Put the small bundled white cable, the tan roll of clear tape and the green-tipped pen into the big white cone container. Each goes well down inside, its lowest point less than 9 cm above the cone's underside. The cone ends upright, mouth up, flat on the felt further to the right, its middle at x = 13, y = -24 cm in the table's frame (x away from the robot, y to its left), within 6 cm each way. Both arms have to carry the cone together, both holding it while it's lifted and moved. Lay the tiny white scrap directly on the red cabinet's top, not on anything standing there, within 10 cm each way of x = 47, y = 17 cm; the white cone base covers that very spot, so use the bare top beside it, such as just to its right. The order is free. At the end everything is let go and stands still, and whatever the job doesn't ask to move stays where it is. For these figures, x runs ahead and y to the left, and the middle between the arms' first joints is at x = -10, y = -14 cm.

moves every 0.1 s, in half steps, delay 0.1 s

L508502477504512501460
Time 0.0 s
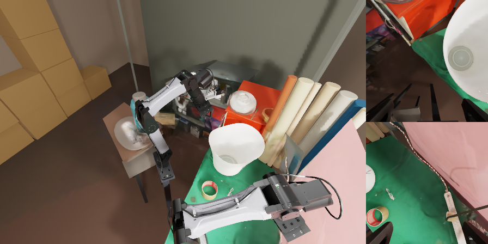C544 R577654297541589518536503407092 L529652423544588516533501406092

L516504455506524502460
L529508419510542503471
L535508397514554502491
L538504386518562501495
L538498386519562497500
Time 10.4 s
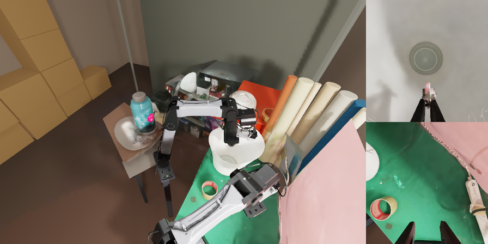C544 R558676314533593514536502407034 L558680388519598504492506400009

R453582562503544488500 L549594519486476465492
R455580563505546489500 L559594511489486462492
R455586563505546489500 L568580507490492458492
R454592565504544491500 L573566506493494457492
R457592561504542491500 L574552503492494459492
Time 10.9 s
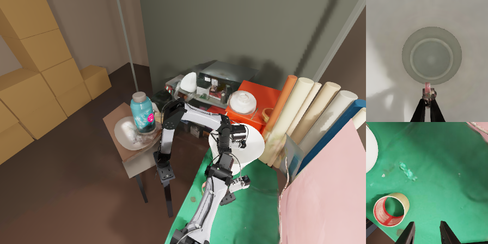C544 R542696328534594506524497403034 L556709391517599504501503400009

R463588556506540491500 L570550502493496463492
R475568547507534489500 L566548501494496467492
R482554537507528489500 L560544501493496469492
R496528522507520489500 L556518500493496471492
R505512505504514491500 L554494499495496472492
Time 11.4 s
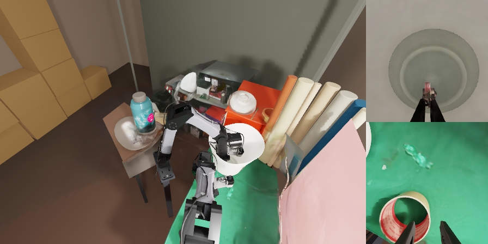C544 R534711338535593503510499401034 L557722392521598503501503400009

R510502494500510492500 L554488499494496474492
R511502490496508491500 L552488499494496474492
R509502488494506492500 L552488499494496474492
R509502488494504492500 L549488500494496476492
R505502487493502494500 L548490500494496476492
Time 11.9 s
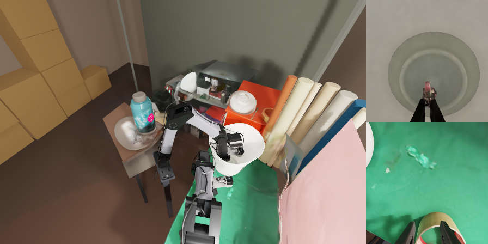C544 R535711339538593504506502400034 L559722392523597503501503400009

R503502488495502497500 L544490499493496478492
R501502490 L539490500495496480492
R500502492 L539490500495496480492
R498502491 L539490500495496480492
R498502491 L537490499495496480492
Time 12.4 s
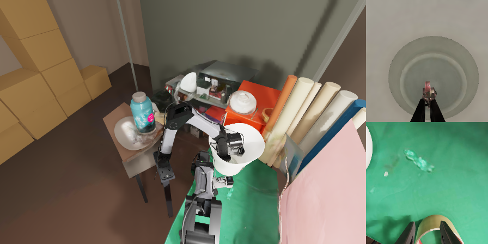C544 R536711338539592503505501400034 L559721392525597503501503400009

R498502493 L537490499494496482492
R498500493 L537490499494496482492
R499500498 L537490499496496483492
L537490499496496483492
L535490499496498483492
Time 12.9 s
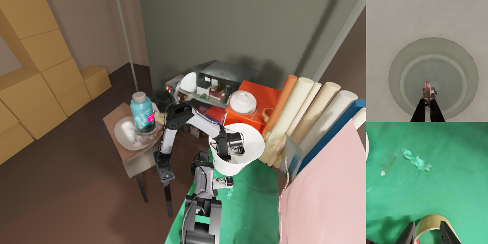C544 R536711337539592501505499400034 L560721392525597503502502400009

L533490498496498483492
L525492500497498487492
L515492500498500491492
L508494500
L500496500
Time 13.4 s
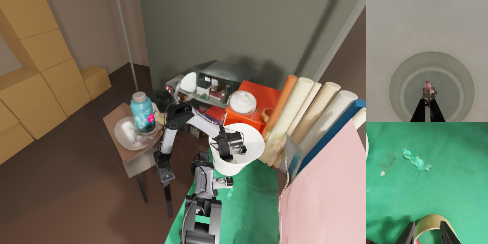C544 R536711337539592501505499400034 L564721391533594501503500400009

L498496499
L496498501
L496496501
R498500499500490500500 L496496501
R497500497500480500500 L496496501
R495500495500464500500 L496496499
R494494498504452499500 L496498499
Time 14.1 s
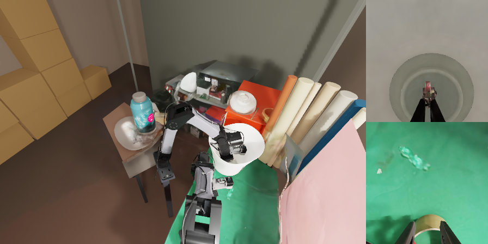C544 R535713335539592499511495401034 L564721391533594501503500400009

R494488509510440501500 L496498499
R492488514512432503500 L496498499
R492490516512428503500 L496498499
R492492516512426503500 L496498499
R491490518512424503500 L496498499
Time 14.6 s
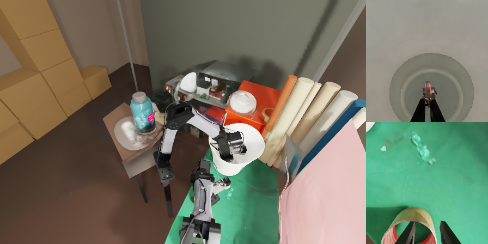C544 R534713331535593512547494412034 L564721391533594501503500400009

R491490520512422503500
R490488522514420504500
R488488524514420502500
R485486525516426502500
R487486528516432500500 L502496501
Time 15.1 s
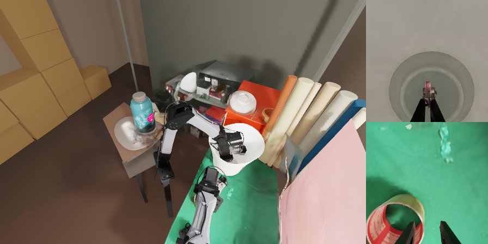C544 R533713328524594523576496436034 L564721391532595501503500400009

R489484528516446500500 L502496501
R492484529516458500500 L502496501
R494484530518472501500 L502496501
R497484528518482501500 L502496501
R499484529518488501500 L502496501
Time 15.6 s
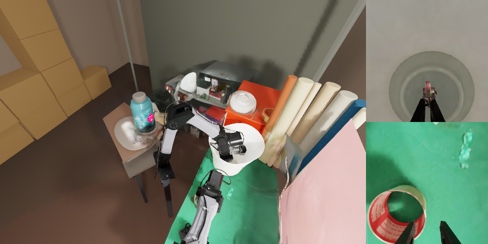C544 R531713328516595528590497457034 L564721391532595501503500400009

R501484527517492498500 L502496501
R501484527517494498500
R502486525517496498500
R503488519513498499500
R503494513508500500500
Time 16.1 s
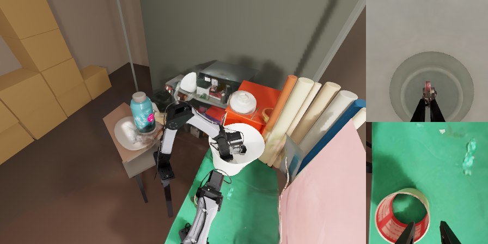C544 R531712331515593534592500461034 L564721391533595501503500400009

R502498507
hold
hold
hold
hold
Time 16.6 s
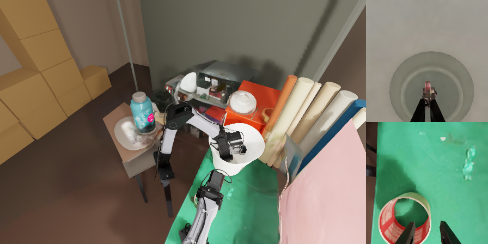C544 R531711332515592536592501461034 L564721391532595501503500400009

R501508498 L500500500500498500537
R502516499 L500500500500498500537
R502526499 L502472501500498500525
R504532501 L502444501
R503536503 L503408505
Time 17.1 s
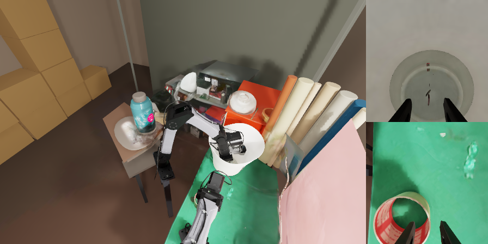C544 R531715331515592536592501460034 L563719391531595501503500400044

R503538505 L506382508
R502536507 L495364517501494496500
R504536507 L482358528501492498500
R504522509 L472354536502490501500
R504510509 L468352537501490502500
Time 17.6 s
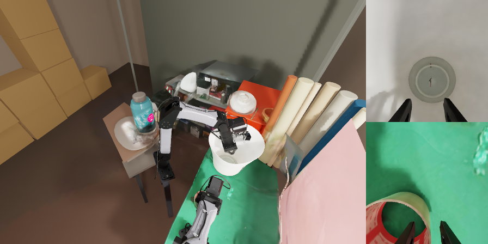C544 R531722330515593535592501460034 L565694394538593502506500400044

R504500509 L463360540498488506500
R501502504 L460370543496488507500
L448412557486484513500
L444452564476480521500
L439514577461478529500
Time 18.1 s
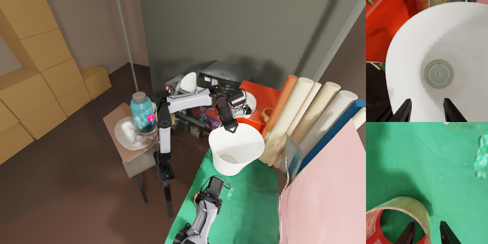C544 R532722332515592536592501460034 L559662407543590505518497402044

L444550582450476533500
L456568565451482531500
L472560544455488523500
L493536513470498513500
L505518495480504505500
